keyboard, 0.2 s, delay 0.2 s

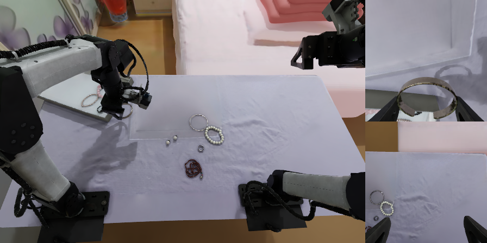R 334 309 331, -1 87 50, 100 -2 5, 94. L -204 548 326, -2 99 -11, -12 -11 -99, 69. Camera 617, 2 89 45, 100 -3 0

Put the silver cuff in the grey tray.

L> a49 w25 q3 x41
